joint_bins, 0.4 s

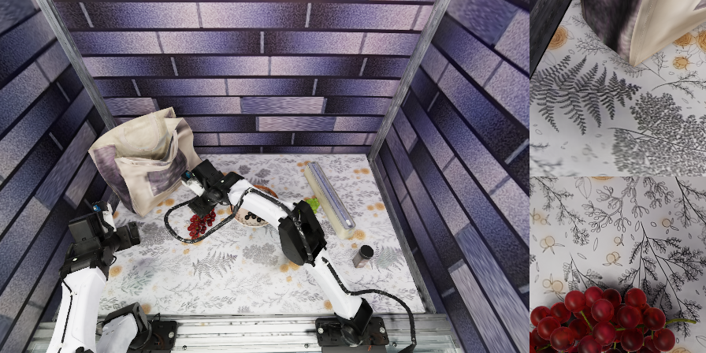R joints 50 136 125 -43 -4 -7, 385 163 125, 33 49 -81, 84 -55 1, 82. L joints 23 48 32 -27 4 3, 255 400 150, 70 23 -68, 31 -95 0, 94. Camera -138 -38 870, 65 -2 -76, -2 -100 1

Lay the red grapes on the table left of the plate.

128 129 132 125 129 128 223 128 128 128 128 128 128 255
